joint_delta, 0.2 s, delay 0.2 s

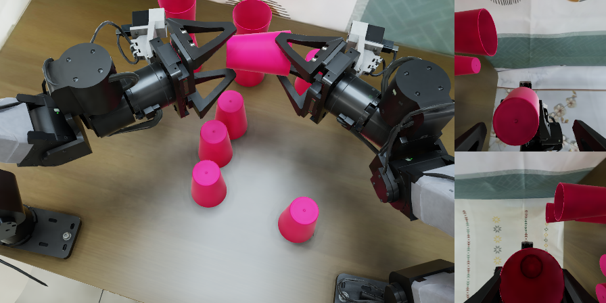R joints 26 69 22 45 -34 87, 268 -66 215, 49 87 -2, 0 -3 -100, 61. L joints -54 69 25 44 -6 -91, 244 11 229, 67 -75 -1, 1 0 100, 91. Camera -96 -68 705, 39 9 -92, 21 -98 -1

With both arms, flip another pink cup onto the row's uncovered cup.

R416461638148416235498 L557392517256573602498
